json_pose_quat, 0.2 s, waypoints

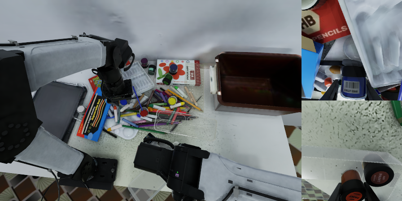R 37 -49 39, 0 -1 -100, 78 -63 1, 34. L 240 152 37, -21 -5 -98, 25 -97 -1, 40. Camera 50 2 557, 36 8 -93, 8 -100 -5
{"right": {"position": [0.037, -0.049, 0.039], "rotation": [0.003, 0.903, 0.429, 0.000], "gripper": 0.034}, "left": {"position": [0.240, 0.152, 0.037], "rotation": [0.010, 0.986, 0.124, -0.108], "gripper": 0.040}}

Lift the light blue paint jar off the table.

{"right": {"position": [0.047, -0.076, 0.027], "rotation": [0.018, 0.925, 0.378, -0.015], "gripper": 0.024}, "left": {"position": [0.239, 0.151, 0.034], "rotation": [0.010, 0.987, 0.115, -0.112], "gripper": 0.026}}
